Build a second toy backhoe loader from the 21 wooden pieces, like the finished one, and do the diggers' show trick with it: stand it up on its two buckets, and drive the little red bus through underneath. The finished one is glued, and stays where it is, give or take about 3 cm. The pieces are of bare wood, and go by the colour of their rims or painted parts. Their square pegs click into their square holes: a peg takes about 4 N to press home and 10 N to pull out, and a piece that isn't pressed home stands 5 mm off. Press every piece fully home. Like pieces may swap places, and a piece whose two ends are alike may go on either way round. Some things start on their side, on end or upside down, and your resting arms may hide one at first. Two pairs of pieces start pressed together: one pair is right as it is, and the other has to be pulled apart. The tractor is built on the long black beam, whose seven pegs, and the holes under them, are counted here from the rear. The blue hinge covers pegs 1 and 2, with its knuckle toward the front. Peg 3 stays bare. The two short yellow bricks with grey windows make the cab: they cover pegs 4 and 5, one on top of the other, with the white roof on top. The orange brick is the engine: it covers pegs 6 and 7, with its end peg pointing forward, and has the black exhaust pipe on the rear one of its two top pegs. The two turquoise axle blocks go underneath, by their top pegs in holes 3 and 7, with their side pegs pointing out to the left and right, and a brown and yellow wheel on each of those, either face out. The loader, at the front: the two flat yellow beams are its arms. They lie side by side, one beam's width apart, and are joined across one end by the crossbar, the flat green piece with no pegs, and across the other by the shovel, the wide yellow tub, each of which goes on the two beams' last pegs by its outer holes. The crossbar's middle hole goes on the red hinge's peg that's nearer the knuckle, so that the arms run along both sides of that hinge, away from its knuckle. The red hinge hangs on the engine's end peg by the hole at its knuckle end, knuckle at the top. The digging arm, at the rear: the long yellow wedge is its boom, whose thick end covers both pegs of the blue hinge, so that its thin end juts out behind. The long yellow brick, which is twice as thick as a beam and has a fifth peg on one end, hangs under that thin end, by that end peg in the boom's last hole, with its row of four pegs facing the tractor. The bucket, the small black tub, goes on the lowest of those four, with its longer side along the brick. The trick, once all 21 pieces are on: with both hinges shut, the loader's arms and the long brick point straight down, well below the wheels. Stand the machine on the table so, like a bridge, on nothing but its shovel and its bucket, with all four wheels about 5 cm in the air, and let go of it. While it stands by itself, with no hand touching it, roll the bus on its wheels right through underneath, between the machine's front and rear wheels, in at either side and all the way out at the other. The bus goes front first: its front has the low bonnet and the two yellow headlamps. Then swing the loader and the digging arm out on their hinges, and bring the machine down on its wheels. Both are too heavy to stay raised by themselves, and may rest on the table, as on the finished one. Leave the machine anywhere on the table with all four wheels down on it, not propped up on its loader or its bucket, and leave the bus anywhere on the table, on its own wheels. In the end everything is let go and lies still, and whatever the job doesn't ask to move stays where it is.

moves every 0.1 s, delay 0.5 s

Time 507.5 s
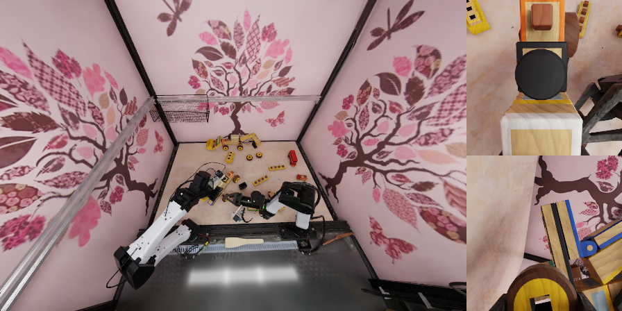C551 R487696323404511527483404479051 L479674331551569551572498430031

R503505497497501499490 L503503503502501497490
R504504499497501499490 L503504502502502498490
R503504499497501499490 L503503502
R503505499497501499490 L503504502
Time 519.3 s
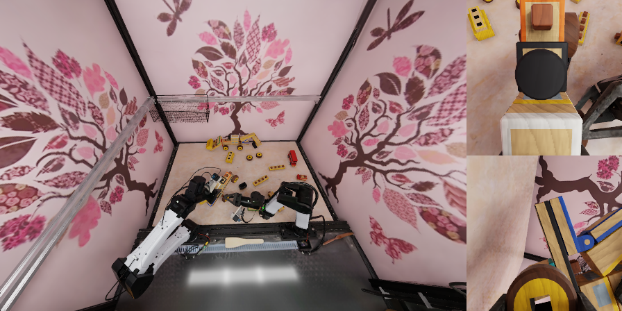C551 R487696323404510528484404479051 L478674330555562556572498431031

R503505497497500499490 L503506500
R503504497 L503506500
R503505497 L503506500
R503504497 L503506500
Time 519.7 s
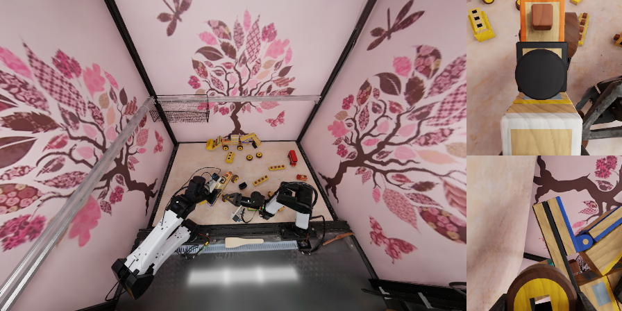C551 R487696323404510528484403480051 L478674330555562556572498431031

R503504497 L502505500
R503505497 L501503500
R503505497 L501500501
R503504497
R503504497
R503504497
R503505497
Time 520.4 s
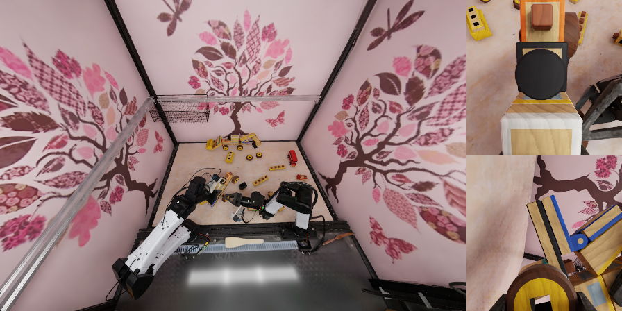C551 R487696323404510528484403480051 L478676330556562555572497430031

R503505497
R503504497
R503504497
R503504497
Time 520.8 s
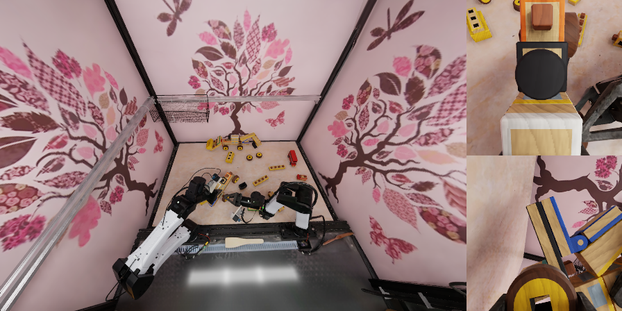C551 R487696323404510528484403480051 L478675330557561555572497430031

R503504497
R502503497
R502503497
R502503497
